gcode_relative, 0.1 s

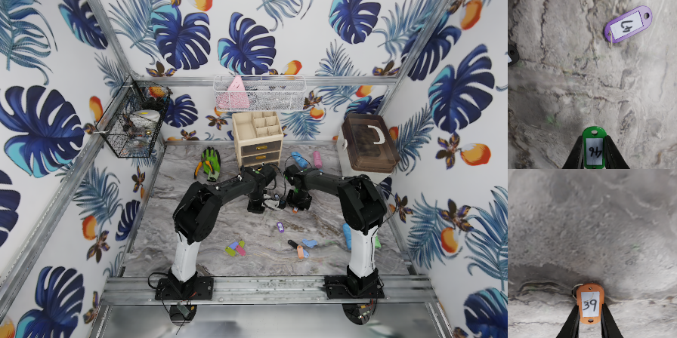R 325 -139 13, 0 -1 -100, -39 -92 1, 21. L 293 31 63, 0 -13 -99, -98 20 -2, 20. Camera -131 62 892, 62 -1 -79, -1 -100 0

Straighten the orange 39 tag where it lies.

T1 G91 G1 X0.2 Y-1.5 Z0.0 A-0.2 B-0.4 C5.1 S13.4
T2 G91 G1 X0.0 Y0.0 Z0.0 A0.0 B0.0 C0.0 S13.0
